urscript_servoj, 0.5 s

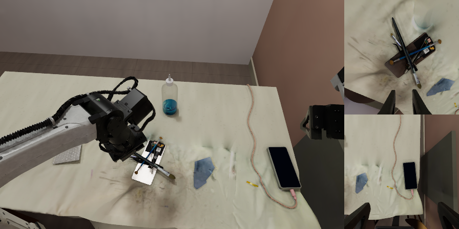R joints -12 78 99 -83 -6 -11, 283 -353 323, 48 0 -88, 1 -100 1, 94. L joints -37 94 78 -64 -5 -77, 275 116 148, 19 -5 -98, 63 -76 16, 24. Camera -5 -27 716, 60 5 -80, 8 -100 0
servoj([-0.2104, 1.3586, 1.7353, -1.4522, -0.1017, -0.1948]) # right
rq_move(0) # right
servoj([-0.6519, 1.6484, 1.3692, -1.1106, -0.0797, -1.3462]) # left
rq_move(190) # left

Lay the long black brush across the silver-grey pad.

servoj([-0.7899, 1.9910, 1.5216, -1.0149, -0.0598, -1.8576]) # left
rq_move(189) # left
